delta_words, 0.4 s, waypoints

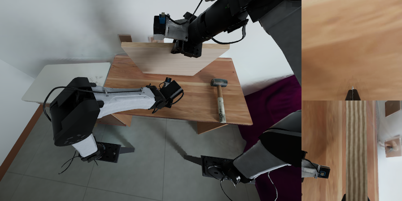R 66 241 316, -43 78 45, 11 -45 88, 17. L 45 543 273, 16 86 49, 94 2 -34, 2. Camera 570, -6 90 44, 100 7 0

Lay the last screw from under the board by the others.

R left 2 near 2 tipaway 0 close 15 L left 1 up 24 away 8 tipaway 3 ccw 1 tipright 2 close 2
